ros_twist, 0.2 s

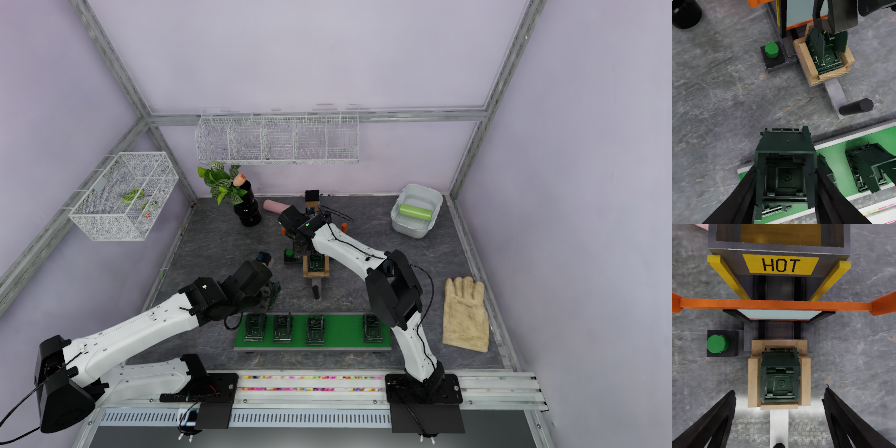R 385 4 135, 48 1 -87, 7 -100 2, 71. L 219 131 154, 53 -15 -83, -28 -96 -1, 46. Camera -128 -87 884, 63 2 -77, 1 -100 -2

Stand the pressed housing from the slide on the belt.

right_twist: {linear: {x: -0.003, y: 0.002, z: -0.076}, angular: {x: 0.03, y: 0.00, z: 0.02}}
right_gripper: {position: 0.072}
left_twist: {linear: {x: 0.003, y: -0.001, z: 0.001}, angular: {x: 0.00, y: 0.00, z: 0.00}}
left_gripper: {position: 0.000}
